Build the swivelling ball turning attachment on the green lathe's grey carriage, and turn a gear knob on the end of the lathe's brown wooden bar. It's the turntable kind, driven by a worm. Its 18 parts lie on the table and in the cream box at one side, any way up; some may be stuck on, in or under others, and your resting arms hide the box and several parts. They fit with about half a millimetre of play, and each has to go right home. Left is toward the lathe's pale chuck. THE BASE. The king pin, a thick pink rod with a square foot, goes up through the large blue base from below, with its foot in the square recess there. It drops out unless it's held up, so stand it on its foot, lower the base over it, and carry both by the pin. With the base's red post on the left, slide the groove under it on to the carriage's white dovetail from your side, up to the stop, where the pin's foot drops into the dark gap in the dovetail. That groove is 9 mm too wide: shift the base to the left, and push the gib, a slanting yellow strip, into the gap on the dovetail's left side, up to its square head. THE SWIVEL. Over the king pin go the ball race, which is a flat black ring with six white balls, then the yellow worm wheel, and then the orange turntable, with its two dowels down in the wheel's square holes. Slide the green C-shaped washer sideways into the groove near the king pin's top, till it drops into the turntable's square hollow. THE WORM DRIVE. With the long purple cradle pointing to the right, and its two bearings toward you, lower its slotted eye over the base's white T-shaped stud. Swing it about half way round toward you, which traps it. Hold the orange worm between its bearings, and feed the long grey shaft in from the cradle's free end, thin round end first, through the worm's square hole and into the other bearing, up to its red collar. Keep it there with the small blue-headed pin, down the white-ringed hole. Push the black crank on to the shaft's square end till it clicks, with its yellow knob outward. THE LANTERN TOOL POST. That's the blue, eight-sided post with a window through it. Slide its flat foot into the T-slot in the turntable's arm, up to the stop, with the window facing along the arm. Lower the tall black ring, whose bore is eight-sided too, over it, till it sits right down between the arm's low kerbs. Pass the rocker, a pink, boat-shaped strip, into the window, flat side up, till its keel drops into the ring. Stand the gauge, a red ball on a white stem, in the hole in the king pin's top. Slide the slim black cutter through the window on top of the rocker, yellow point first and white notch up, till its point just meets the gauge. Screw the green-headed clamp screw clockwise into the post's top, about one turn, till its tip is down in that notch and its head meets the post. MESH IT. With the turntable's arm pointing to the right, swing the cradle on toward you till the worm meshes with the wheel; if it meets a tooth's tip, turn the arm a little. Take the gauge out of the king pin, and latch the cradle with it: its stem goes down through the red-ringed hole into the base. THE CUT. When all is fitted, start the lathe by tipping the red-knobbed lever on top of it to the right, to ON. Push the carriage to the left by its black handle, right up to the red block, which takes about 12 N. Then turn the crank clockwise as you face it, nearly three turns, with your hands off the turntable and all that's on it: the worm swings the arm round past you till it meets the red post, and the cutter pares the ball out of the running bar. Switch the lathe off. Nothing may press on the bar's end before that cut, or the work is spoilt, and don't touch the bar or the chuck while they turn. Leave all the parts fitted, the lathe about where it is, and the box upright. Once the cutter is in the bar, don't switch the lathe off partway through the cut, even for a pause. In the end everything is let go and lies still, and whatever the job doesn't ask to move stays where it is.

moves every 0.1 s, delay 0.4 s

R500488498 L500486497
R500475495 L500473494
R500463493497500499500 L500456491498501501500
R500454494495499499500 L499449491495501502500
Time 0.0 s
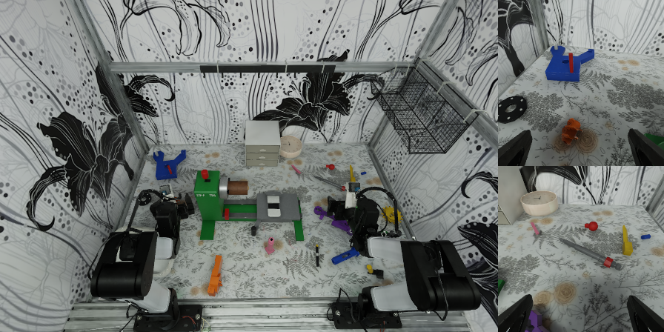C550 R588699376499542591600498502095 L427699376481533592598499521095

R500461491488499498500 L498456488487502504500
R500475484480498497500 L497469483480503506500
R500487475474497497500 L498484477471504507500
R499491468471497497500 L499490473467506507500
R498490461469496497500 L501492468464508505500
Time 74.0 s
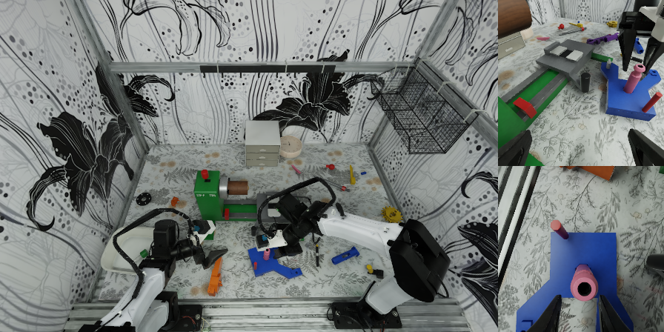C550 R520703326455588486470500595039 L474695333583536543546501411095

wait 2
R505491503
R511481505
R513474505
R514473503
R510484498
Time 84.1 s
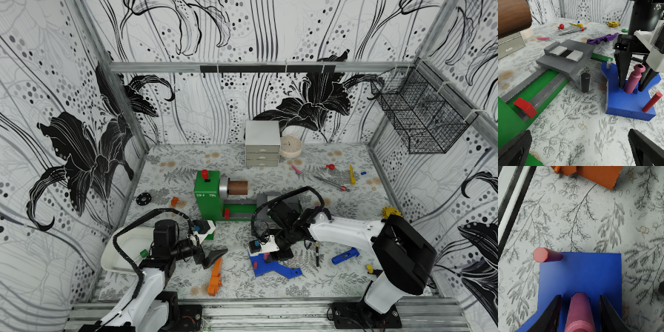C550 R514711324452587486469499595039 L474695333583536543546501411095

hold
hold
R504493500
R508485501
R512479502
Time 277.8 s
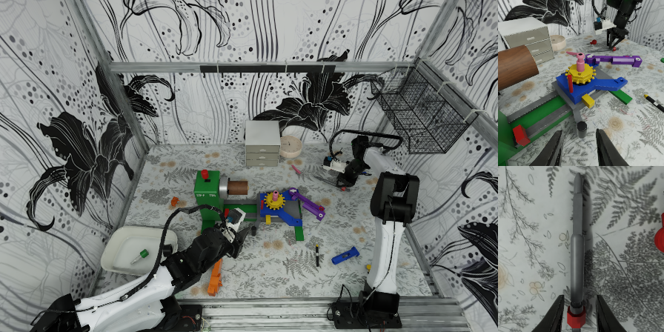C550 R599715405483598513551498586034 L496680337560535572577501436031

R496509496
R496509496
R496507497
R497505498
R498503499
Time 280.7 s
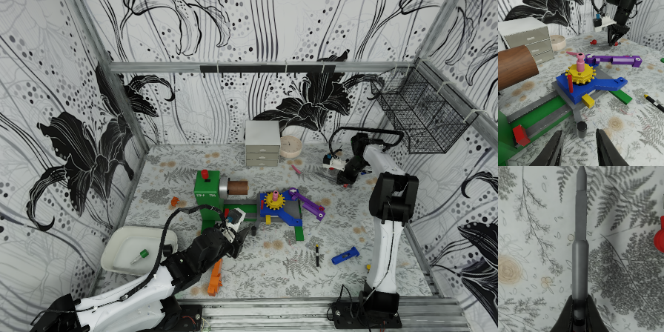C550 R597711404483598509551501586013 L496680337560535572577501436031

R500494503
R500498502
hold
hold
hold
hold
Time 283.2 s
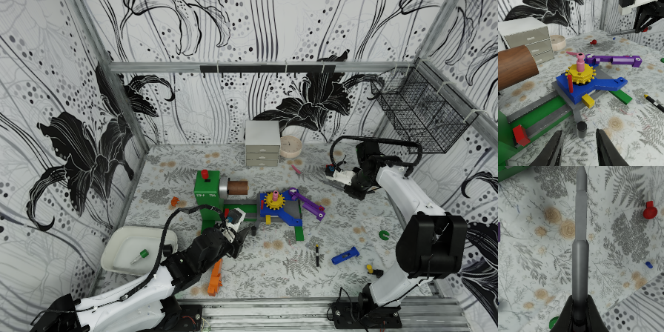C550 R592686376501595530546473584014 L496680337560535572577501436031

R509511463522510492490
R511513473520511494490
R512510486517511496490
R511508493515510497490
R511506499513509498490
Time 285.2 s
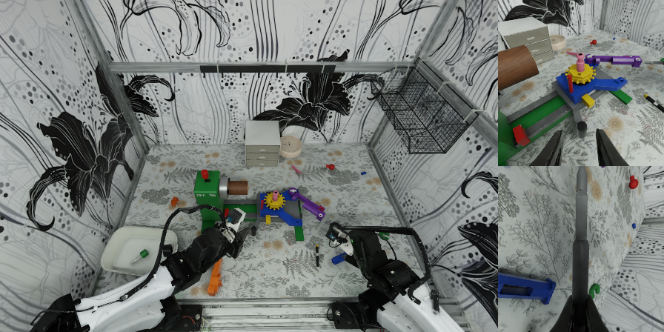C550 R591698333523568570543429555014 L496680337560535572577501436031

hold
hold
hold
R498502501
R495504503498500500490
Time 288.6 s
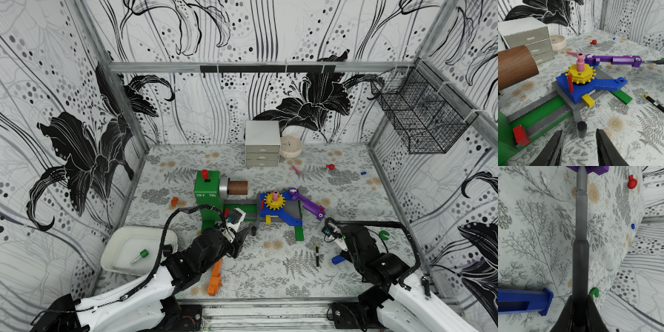C550 R589699336525568569544428554014 L496680337560535572577501436031

R498499502
R498500501
hold
hold
hold
hold
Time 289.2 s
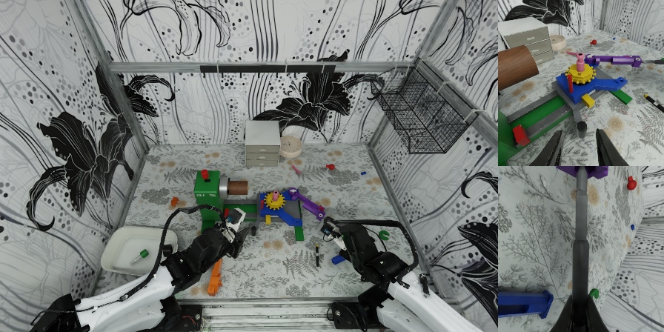C550 R588699337525568569544428554014 L496680337560535572577501436031

hold
R499500501
R498500502
R497500503
R496499503
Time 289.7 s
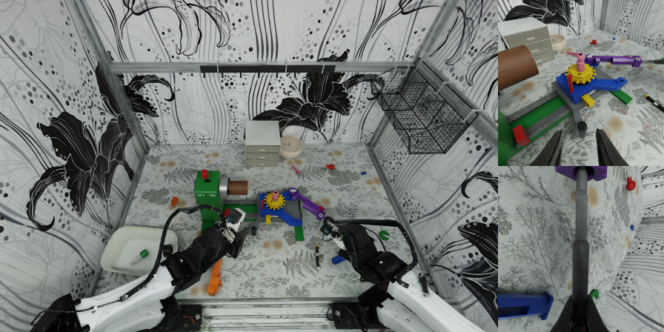C550 R588698337525567570545428553014 L496680337560535572577501436031

R495499504
R494499505
R495499505
R495498506
R495498506
R495499505
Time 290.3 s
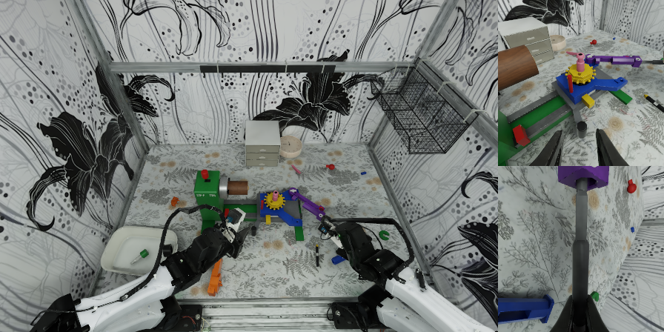C550 R586699338525568569544428554014 L496680337560535572577501436031

R494500505
R495500505
R496501503
R495501503
R495502503
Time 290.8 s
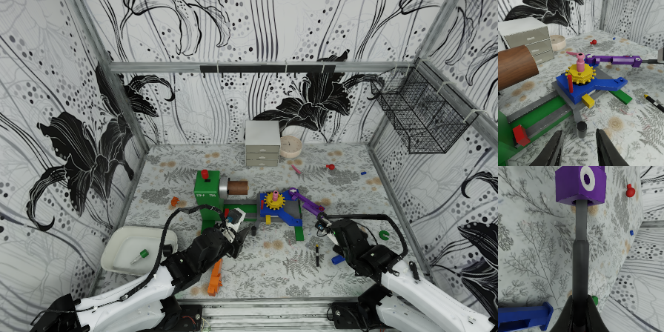C550 R584698341525568569544428554014 L496680337560535572577501436031

R495502503
R496502503
R495501503
R496501503
R495501503
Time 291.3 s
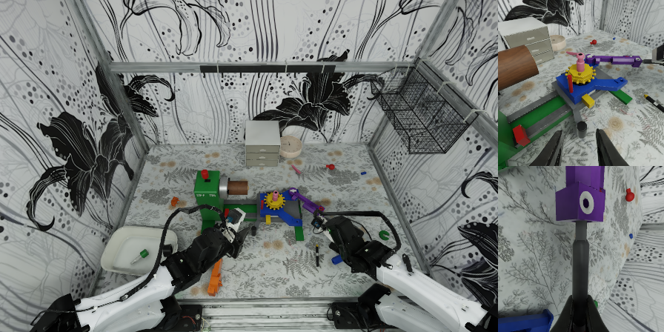C550 R582698343525567569544428554014 L496680337560535572577501436031

R496502504
R496502503
R496501504
R495501504
R494502504
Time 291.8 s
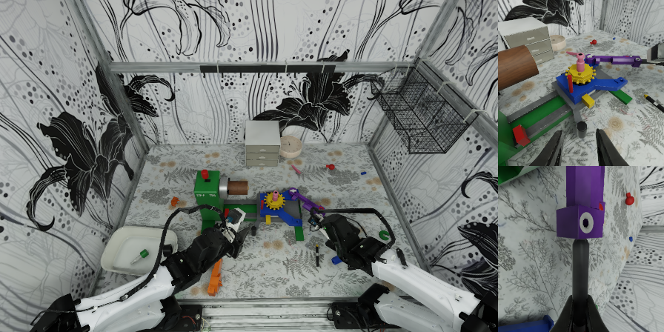C550 R579698345525568569544428554014 L496680337560535572577501436031

R492503504
R493503503
R494502502
R495502503
R495502503
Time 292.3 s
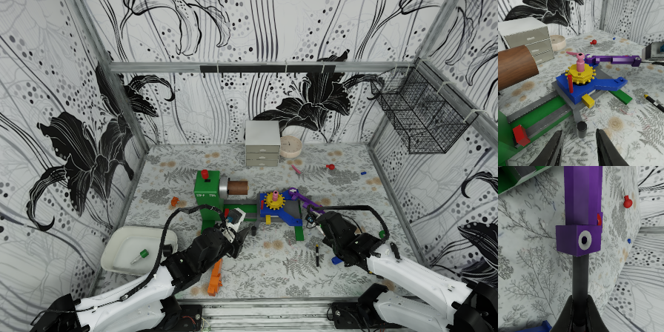C550 R577698347527567569544428553014 L496680337560535572577501436031

R495502503
R497502501
R500502500
R501502499
R501502498
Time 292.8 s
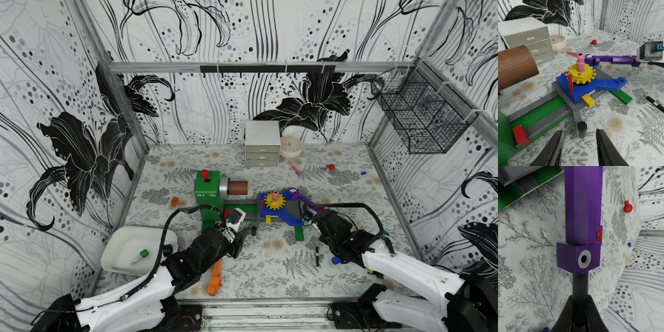C550 R574698349526567569544428553014 L496680337560535572577501436031

R501502498
R501502498
R501502498
R501502499
R501502499
R501502499
R501502498
R501502499
R501502499
R501502499
R501502499
R501502499
R501502499
R501502499
R501502499
R501502499
R501502499
R501502499
R501502499
R501502499
R501501499
R500501499500499500514
R500501499500499500511
R500501499500499500509
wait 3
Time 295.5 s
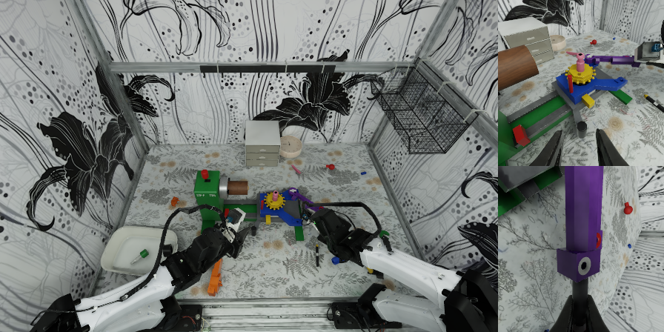C550 R574698350526567569544428553014 L496680337560535572577501436031

R497494495
R495489490
R494484485
R495480484
R498483490501503501500
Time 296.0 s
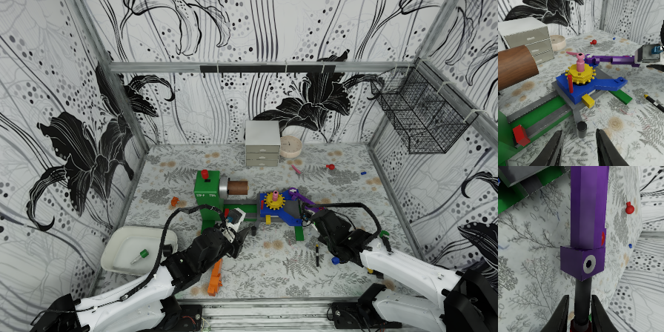C550 R574698349526568569543428555024 L496680337560535572577501436031

R502486495502504501500
R504490499502504500500
R502491501502503500500
R500490502503503501500
R499489503503503501500
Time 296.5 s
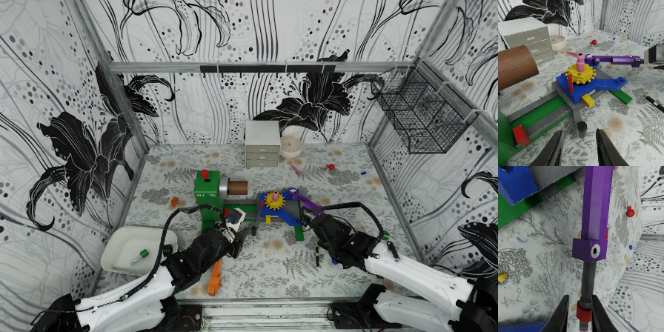C550 R571696344523569569542429557024 L496680337560535572577501436031

R499491503503502501500
R500494503
hold
hold
hold
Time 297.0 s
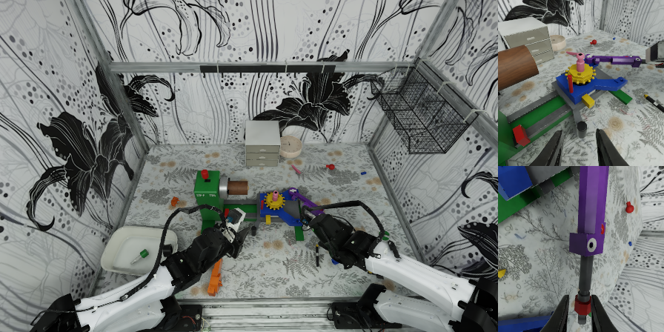C550 R572694344525569568543429555024 L496680337560535572577501436031

R500489502495501506500 L504483503
R500478504490502512500 L507467506501499500500
R500462503483502521500 L509441509
R500456497478500527500 L509428509501499501500
R498457487475496532500 L498427511500496505511
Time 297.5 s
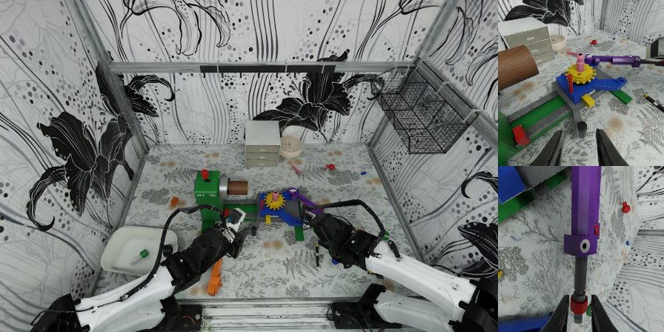C550 R572693344525568569544428554024 L496680337560536572577501436031

R494461479474492535500 L488434513498494509511
R489469475477489536500 L471448523497489515506
R484472475480488536500 L460459531495485518500
R480475477485487533500 L448476540494481522500
R478474481489487531500 L441487545492480524500
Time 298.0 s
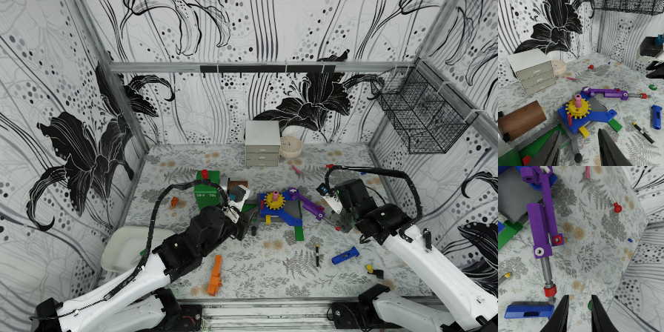C550 R576671349509580559568451555024 L500650341561528574577500436038

R479485485493489523500 L434500547490479525500
R481494489495490515500 L431506546489479524500
R484502491496491510500 L429513542488480522500
R488502495497493507500 L428516539487481521500
R491502497498494505500 L427523536485483519500
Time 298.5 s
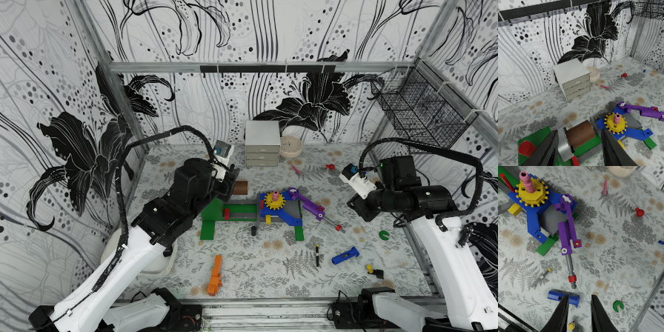C550 R577657345479585548578485560024 L486629356541534584588510453041

R492502499498495504500 L428528533484484518500
R494501500499497503500 L431538529481486516500
R496501500499498503500 L434545526478487514500
L441556521476490512500
L447564517474492510500
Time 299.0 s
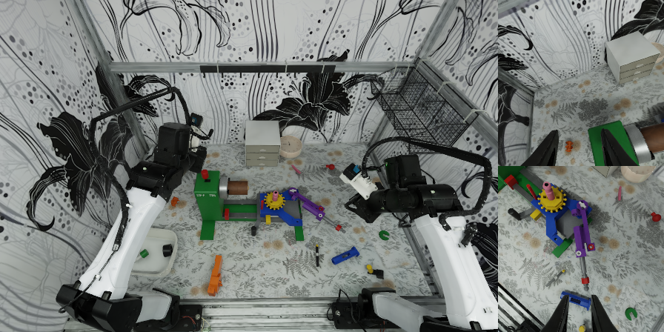C550 R574655342467584543576496565024 L455631378502553585594529480041

L459574510473494507500
L466577506472496506500
L477581500472497504500
L483584494472498503500
L490587487472499502500
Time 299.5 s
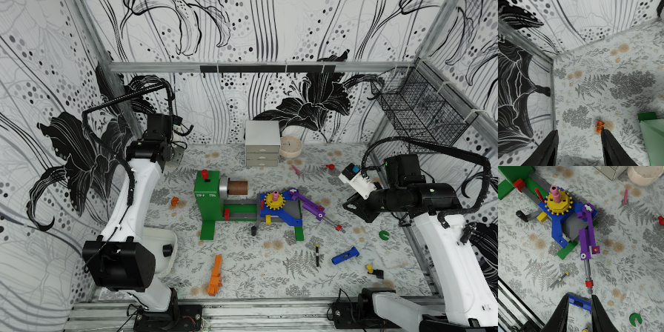C550 R572655342463583542574499567024 L430652389481573565592537486041

L493589480471500501500
L495582476472500501500
L496574474475500501500
L496560473478499501500
L497549474481499501500
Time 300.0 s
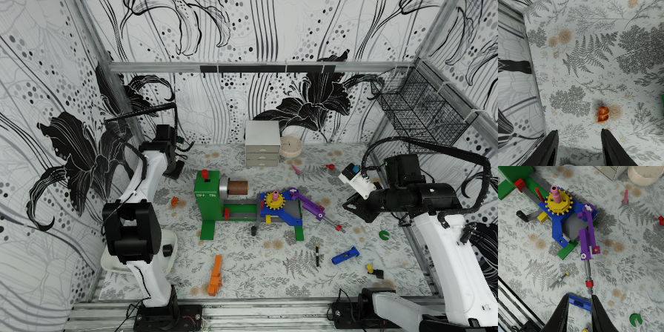C550 R572655342463583542574499567024 L424682391478590538592532477041

L497532481487500501500
L497520484490500502500
L497512487493500502500
L497510488493500502500
L496509488493500502500
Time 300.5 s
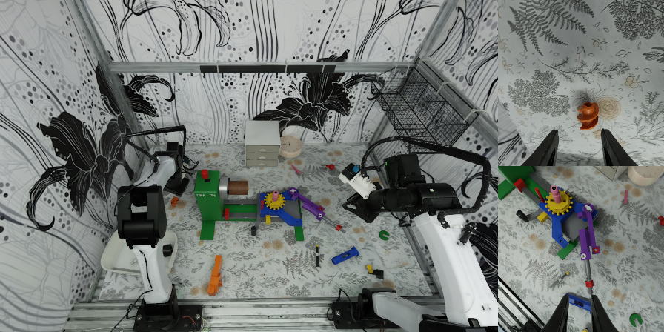C550 R572655342463583542574499567024 L424704386478596516592526471041

L497509488493500502500
L497509489494500501500
L498507491495500501500
L499504493496500501500
L499501496
hold
